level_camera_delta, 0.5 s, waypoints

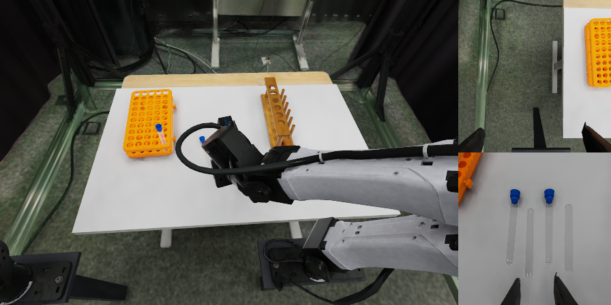R 10 497 306, -21 74 64, 95 0 31, 29. L -474 255 308, -1 90 44, 100 -3 8, 92. Camera 551, 3 83 56, 100 -3 0

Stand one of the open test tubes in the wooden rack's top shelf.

R493507499500501500501 L500500500
